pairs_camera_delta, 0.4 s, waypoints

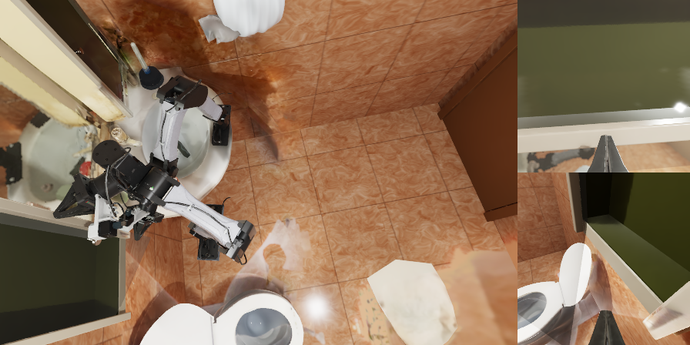R -392 207 891, -32 95 4, -94 -32 13, 0. L -438 90 607, -82 54 -18, -6 -39 -92, 0. Camera 1058, 0 -35 -94

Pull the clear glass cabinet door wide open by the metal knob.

R: position x=+0 y=-25 z=+16 rotation rx=+6.2 ry=+5.2 rz=+0.7 | L: position x=+50 y=+35 z=-25 rotation rx=+1.7 ry=-6.6 rz=-8.2
